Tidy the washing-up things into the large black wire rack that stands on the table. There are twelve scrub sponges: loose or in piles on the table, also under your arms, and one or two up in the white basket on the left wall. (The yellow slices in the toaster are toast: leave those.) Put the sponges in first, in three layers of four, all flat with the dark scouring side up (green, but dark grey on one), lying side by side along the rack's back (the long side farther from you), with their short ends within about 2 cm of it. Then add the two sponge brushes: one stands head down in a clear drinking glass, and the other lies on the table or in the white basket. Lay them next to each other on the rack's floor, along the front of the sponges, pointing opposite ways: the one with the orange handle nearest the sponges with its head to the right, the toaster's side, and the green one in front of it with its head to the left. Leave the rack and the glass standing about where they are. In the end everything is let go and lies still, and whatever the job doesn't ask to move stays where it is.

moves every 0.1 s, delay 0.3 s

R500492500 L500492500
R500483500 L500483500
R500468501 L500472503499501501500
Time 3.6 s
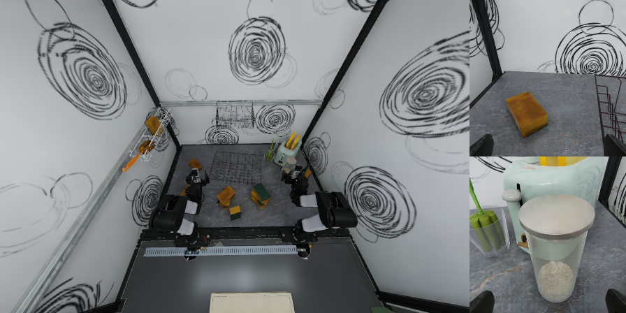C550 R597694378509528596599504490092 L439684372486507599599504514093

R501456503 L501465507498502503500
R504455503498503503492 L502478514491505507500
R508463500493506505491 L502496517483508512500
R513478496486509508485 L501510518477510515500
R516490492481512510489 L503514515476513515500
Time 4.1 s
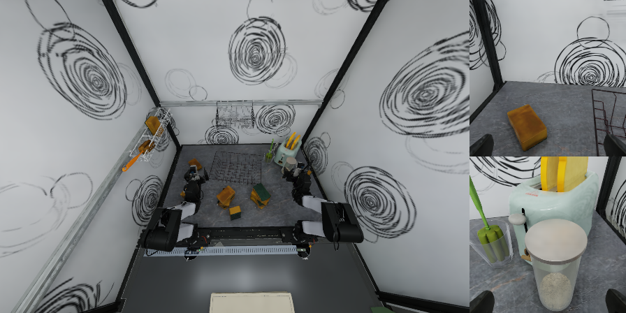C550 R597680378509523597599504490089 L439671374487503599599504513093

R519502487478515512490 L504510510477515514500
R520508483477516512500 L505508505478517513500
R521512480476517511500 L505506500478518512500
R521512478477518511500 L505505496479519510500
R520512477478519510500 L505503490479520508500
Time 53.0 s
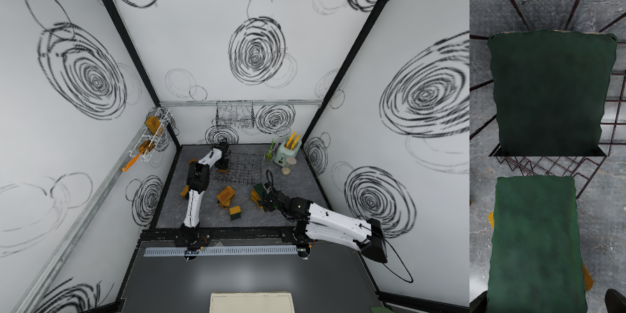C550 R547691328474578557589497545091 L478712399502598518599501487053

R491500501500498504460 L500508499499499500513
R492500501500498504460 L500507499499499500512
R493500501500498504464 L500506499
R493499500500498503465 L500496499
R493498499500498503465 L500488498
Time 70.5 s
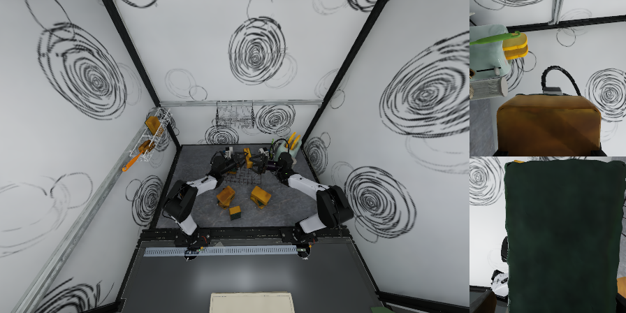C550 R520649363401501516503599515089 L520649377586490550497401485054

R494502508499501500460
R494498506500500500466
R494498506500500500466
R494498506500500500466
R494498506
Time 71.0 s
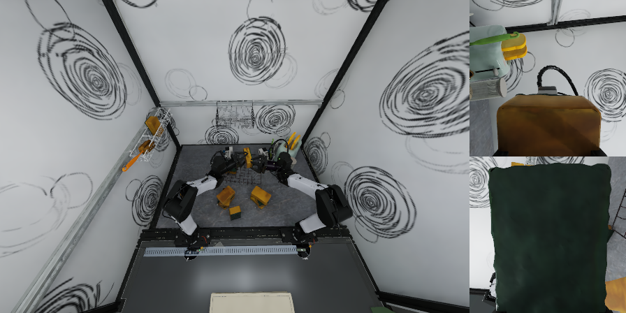C550 R520651364401501517504599513052 L520649378586490550497401485054

R495498505
R497498503 L503501498
R498498502 L504501497
R498498502 L504501496
R498498501 L504501496
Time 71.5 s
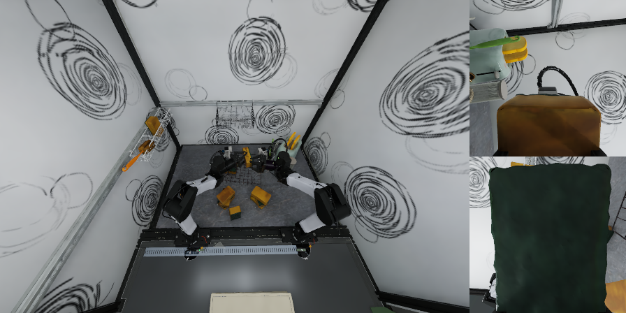C550 R519651365401502516504599513052 L519649379585490551497401485054

R499498501 L505501493500503501532
R500498500 L507501490501504501532
L506501490501504501527
R503503500 L499498494
R513504498 L487498495
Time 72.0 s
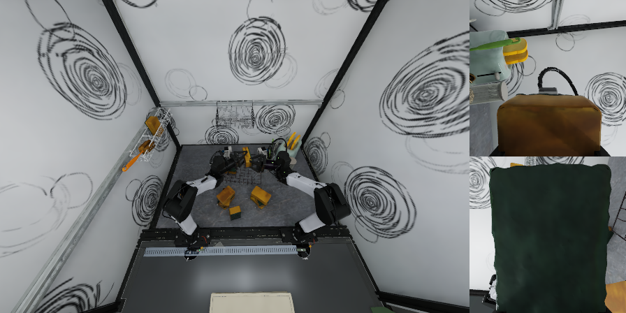C550 R518650365401502517504599514052 L520649378585490551498401485070

R520504497 L479498492
R518503507498503498490 L467496488503498500500
R514498519497506497490 L456492488504497500500
R503495525496508495490 L453482502508493501500
R495495531496509493490 L456474513511491503500
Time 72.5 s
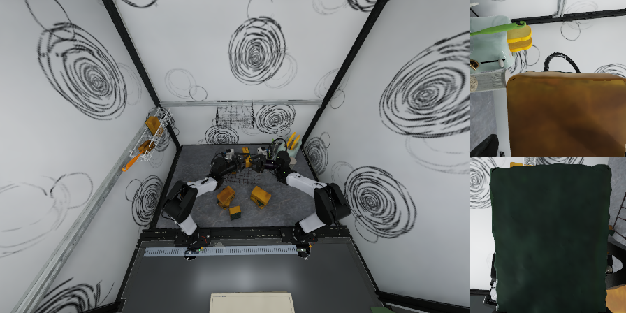C550 R519651365401502517504599512052 L521653374588493547499401487084

R492504535493510490490 L460472522512489505500
R495514525492507491490 L471477517510492504500
R493519521491507490490 L472470519511492504500
R492520520492507489490 L470467521512491505500
R489517524492508488490 L463462526514489507500
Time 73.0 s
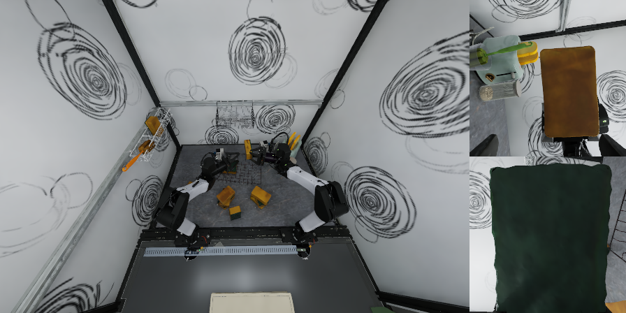C550 R519645378404508528511599508052 L504651378583496555507402483085

R492514518494506490490 L469465520513490505500
R494517516494506489490 L469466518512490506496
R494520515493506487490 L468466518511490507500
R492520518493506486490 L461462523513488508500
R495518512495504488490 L466465517512490506500
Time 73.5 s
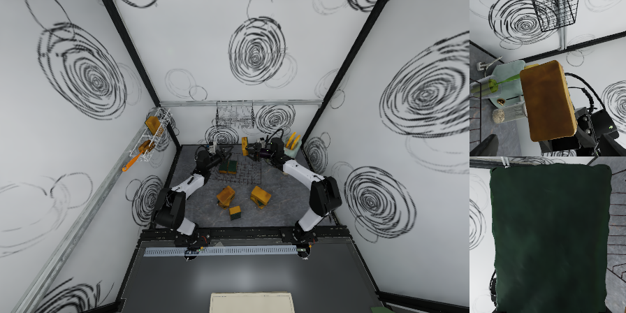C550 R515647385408519535520598500052 L496646386579497562516404476084

R497520509494504488490 L466468515511490507500
R497523508494504486490 L465469515510489508500
R494522510494504485490 L458463519511487510500
R496519506495503487490 L465466514511489508500
R498521504495503487490 L464468513510489508500
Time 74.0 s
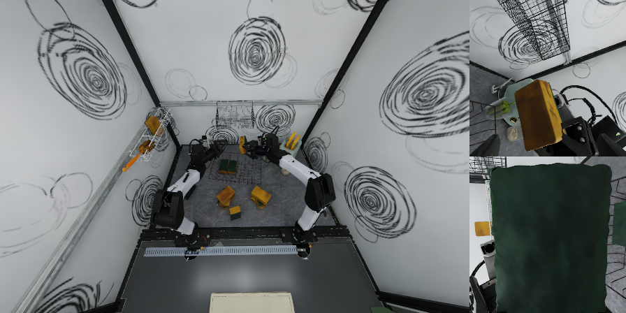C550 R512650392414532540532595493052 L486639393572500569528409470081

R499523503494503486490 L462472513509489509500
R497524505494503484490 L454466515510487511500
R499521502495502487490 L462470512509489509500
R501523500495501486490 L462474511508489510500
R502524498495501485490 L461478510506488510500
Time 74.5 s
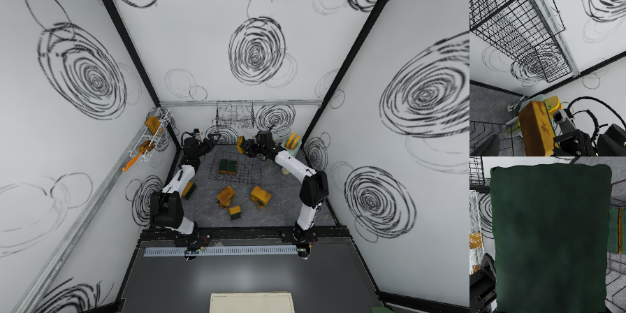C550 R509653395422545543544589488052 L474631399565501576541415466081

R500524500495501483490 L453474512507486512500
R501521498496501486490 L460477510506488509500
R503523496495500485490 L460479509506488510500
R505525495495501484490 L458481507505488511500
R504525496495500483490 L451477508505486513500
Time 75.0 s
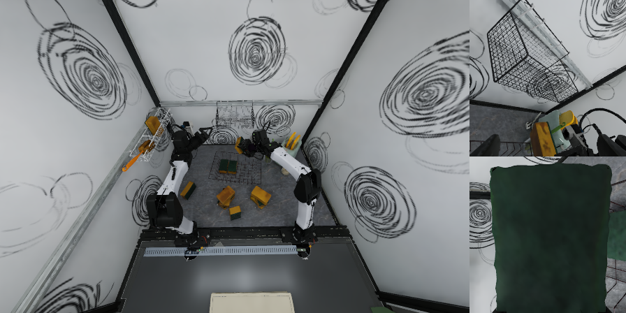C550 R506657397431558544557581483052 L460620403555502584556425465081

R504522494496500486490 L460479505505488510500
R505523493495499485490 L460479503505488511500
R507524493495499484490 L458481501504488512500
R506523494495499482490 L450477500505487514500
R507526491495499481490 L446474497505486515500
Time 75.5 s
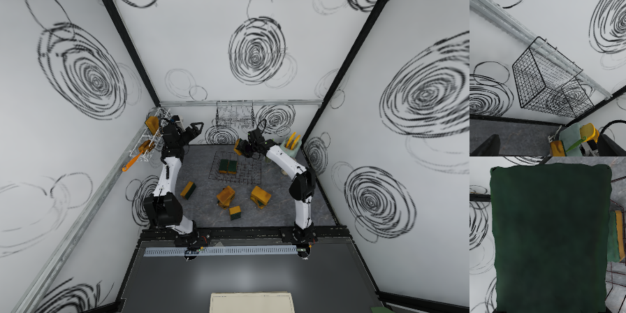C550 R506661397440567544567572480052 L449615405546505589568434469081

R509528488495499480490 L447476495504486516500
R511529488494499480490 L450480494503486516500
R512528488495498479490 L450482492502486516500
R513527489495498479490 L449484489501486517500
R513527488495497479490 L450484488500486516500
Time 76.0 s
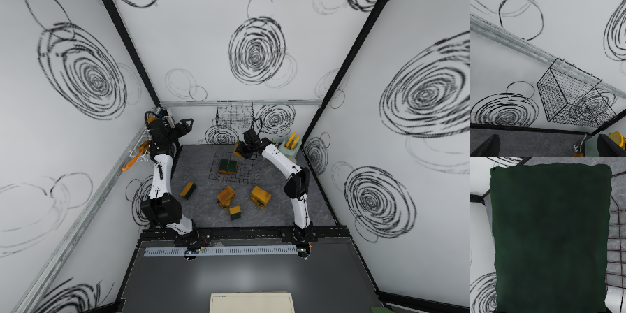C550 R506666396453577543578559479052 L433608404533508594581447475081

R514527487495497479490 L450485485500486517500
R515528487494497478490 L450487483499486517500
R516527486494497479490 L453489483498487516500
R516527487495497479490 L453491481497487517500
R517529486494496478490 L452494478496487517500
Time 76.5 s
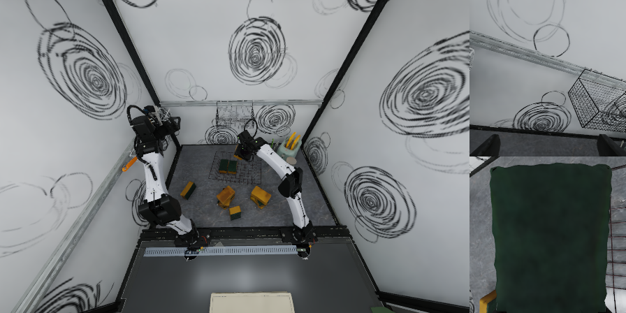C550 R507672393470586541589540480052 L415602399517513598593466488081

R516527488495496479490 L456496478496488516500
R515531490495496479490 L455501477495488516500
R516534489495496478490 L457505478494488516500
R515534491495496479490 L459507478494489515500
R514527492495497483490 L469503483496491512500
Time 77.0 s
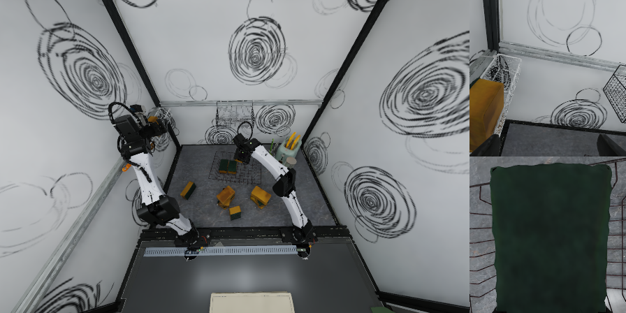C550 R508678391484591539596524483052 L401600393502519598599483501081

R513526496496498488490 L476500493499493509500
R513524498496499491490 L481498501501495506500
R511526500496499492490 L480498505501495505500
R510522501497499493490 L480497506502495504500
R509522502497499494490 L481494504503494504500
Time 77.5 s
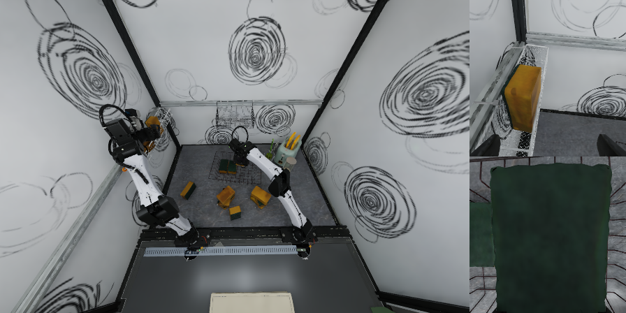C550 R510688390498593536599507485052 L392604388492527596600497509081

R510525501496499494490 L483490502504495504500
R510527500495499494490 L484487501504495504500
R509526500495500494490 L484488503504495504500
R509526499496500494490 L484488503504495504500
R509523499496500494490 L485489501504495504500
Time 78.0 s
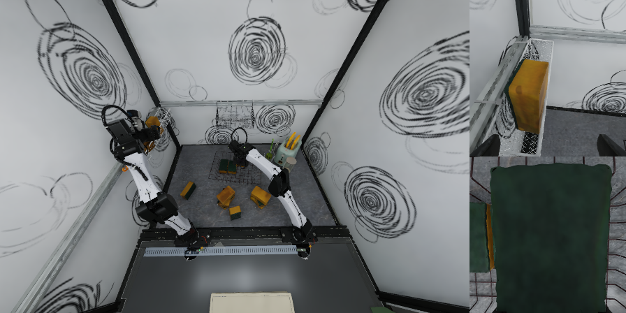C550 R510690391499593537599506487052 L389608391491529595599498510081

R510518498496500494490 L487487500505495504500
R509514498497500495490 L488486498505496503500
R509513498497500495490 L489486498505496503500
R510512498497500495490 L490486498505496503500
R510512497496500495490 L490486498505496503500
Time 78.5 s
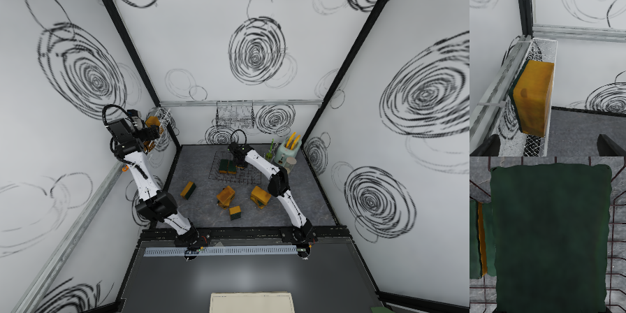C550 R510694391501593536599505487052 L387609392490530595599499511081

R509512497496500495490 L491487498505496503500
R509511496496500496490 L492489498504497502500
R507506497497500497490 L495492498502498501500
R505500499 L498496498
R502498499 L500497499
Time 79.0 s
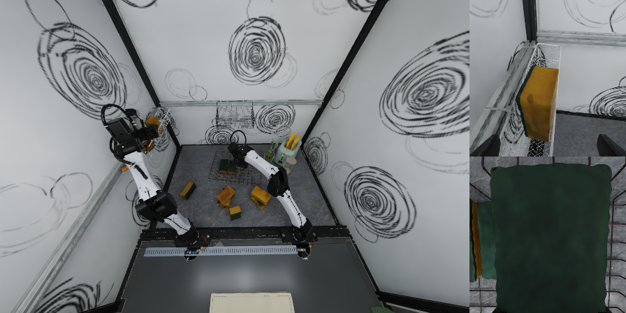C550 R511697391503594534599501487052 L385606392486526596599502514081

R500497500
R499497501 L501502500
R499497501 L501503500
R498497501 L501503500
R498497501 L501503500
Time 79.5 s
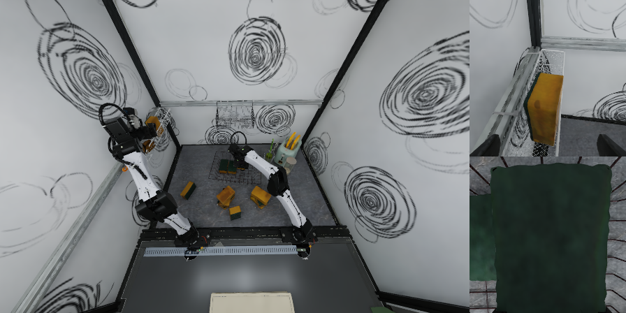C550 R512698390505594532599499487052 L385604392485525596599503515081

R498497501 L500503500
R499498501 L501503500
L501503500
L501502500
hold
hold
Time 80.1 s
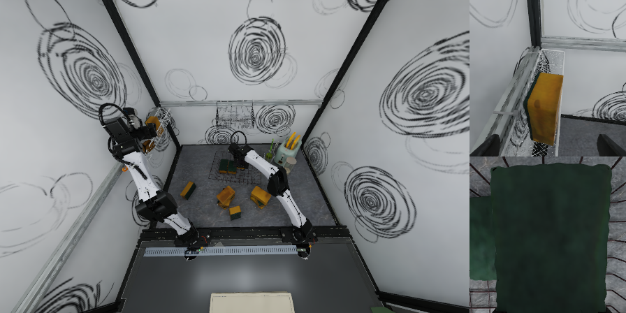C550 R512697391505594533599500487052 L385604392485525596599502515081

hold
hold
R500507500 L499505507501498500500
R500514500 L498509513502495501500
R501525501 L496512523503494501500
R501530501 L495512529503494502500
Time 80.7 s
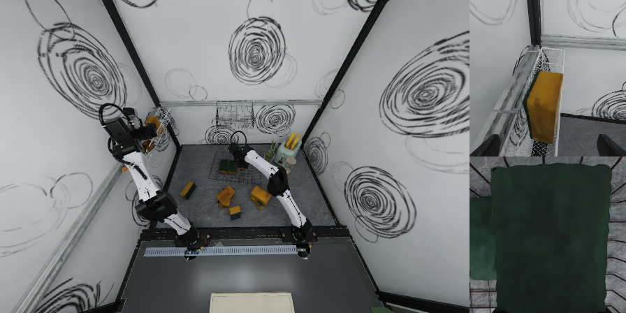C550 R512697391505594533599500487052 L385605392485526596599502515081

R498516504502499502490 L495503523504496503500
R496509506504499504490 L493502521503497502500
R494504508505499505490 L493500519503498502500
R497507504504500504490 L496497517503499502500
R497503504504500504490 L499495516504500502500
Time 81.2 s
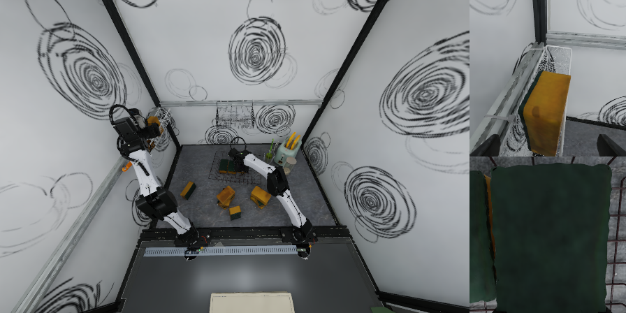C550 R513709389508595529599496487052 L383610399480526594598502520081

R496499505504500504490 L501493514504500502500
R496496505504500504490 L501491512504500502500
R496496504503500504490 L500492512504500502500
R498499502502500503490 L500493512503500502500
R499498501502500502490 L500494510503500502500
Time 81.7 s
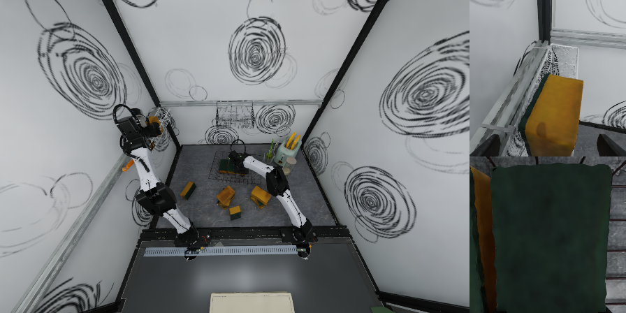C550 R513716390507595530599497488052 L381613404478526594598501522081

R499499501 L502495509503501502500
R500500500 L502496507502501502500
R500500500 L502495506503501502460
L502495507503501502460
R500497500 L503495506503501502460
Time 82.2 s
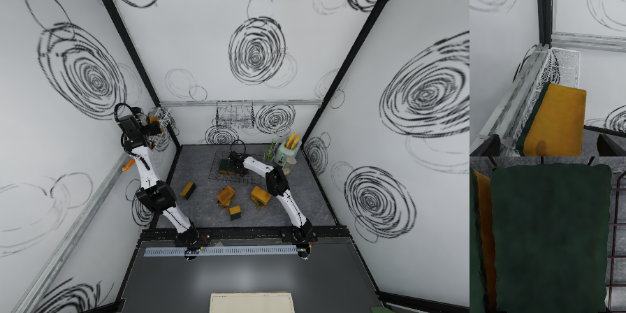C550 R512717391506595532599498487052 L380612406478526594597502523081

R500497500 L503496506502501501460
R500497499 L503496506502501501466
R500496499 L503496505502501501467
R500496499 L502496504502501501467
R500496499 L501496502502500501467
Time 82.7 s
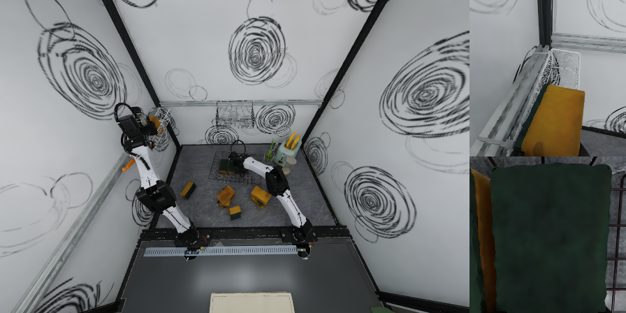C550 R512718391505594532599499487052 L380612407478525594597502522033

R500496499 L500497501
R500497499 L500498501
R500497499
R500497499
R500498500
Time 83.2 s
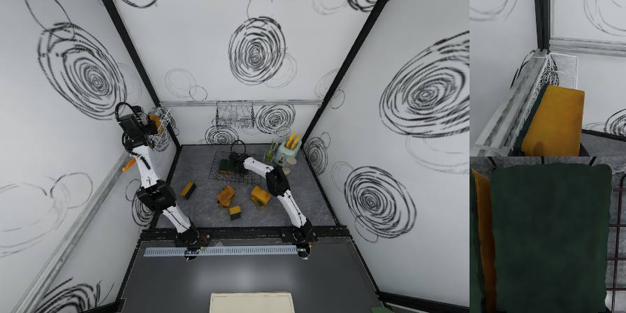C550 R512718391505594533599499487052 L380611408478523595598502522033

hold
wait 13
R499498500500500501514
R499498500500500501514 L500501501
R499497500500500500512 L500501500
R500497501
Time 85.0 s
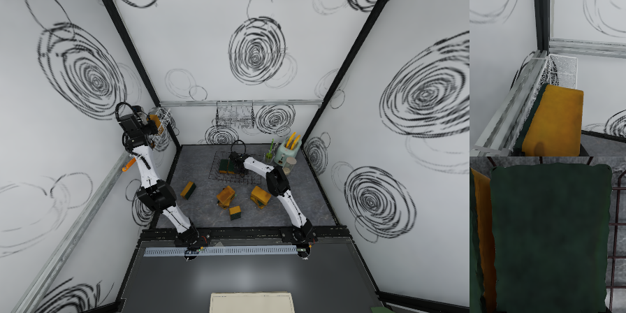C550 R513717391505594532599499487053 L381611408478523595598502522033

R500489500
R501484498 L500501501
R501472496 L500493498501500500490
R501462494 L501484496503500501490
R507449504504502503500 L502470492506500502490
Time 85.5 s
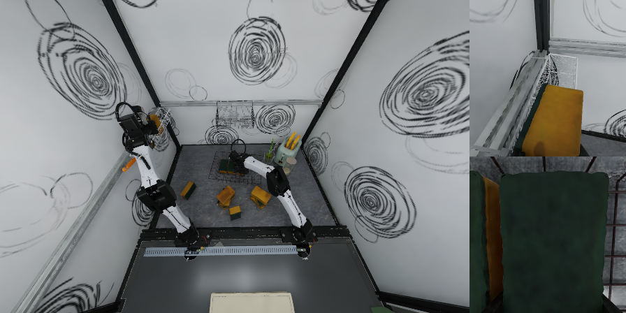C550 R512714391504594533599500487065 L381611408478523595598502522032

R514442513508504506500 L502455488509500502490
R521440521510506509500 L507444486512501504490
R524439528512506510500 L513439486515503504490
R520448525512505509500 L520455492512506505490
R515457519511503508500 L525466495511507507490
